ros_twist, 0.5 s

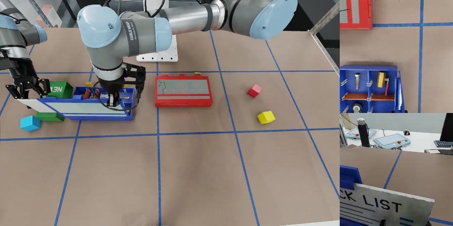R 492 -504 150, 77 17 -62, 22 -98 1, 55. L 520 -158 216, -1 -18 -98, 100 -4 0, 14. Camera 803 7 704, -41 7 -91, 5 100 5

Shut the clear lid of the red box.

right_twist: {linear: {x: 0.002, y: 0.053, z: 0.000}, angular: {x: 0.00, y: 0.00, z: 0.00}}
right_gripper: {position: 0.055}
left_twist: {linear: {x: 0.000, y: 0.000, z: 0.000}, angular: {x: 0.00, y: 0.00, z: 0.00}}
left_gripper: {position: 0.000}
